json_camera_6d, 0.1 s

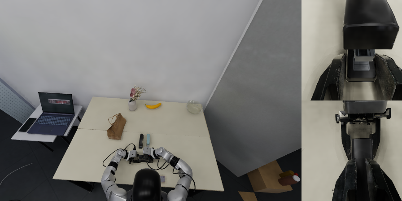R -52 415 950, -76 42 49, 6 -72 70, 8. L -83 456 1003, 85 40 35, -6 73 -68, 32. Camera 1057, 2 -68 -74
{"right": {"position": [-0.052, 0.415, 0.950], "rotation": [-0.642, -0.561, -0.522, 0.060, -0.716, 0.695], "gripper": 0.008}, "left": {"position": [-0.083, 0.456, 1.003], "rotation": [0.524, -0.558, -0.643, -0.063, 0.728, -0.683], "gripper": 0.032}}

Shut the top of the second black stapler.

{"right": {"position": [-0.058, 0.417, 0.957], "rotation": [-0.666, -0.542, -0.513, 0.062, -0.725, 0.686], "gripper": 0.007}, "left": {"position": [-0.083, 0.456, 1.003], "rotation": [0.525, -0.557, -0.644, -0.064, 0.729, -0.682], "gripper": 0.000}}
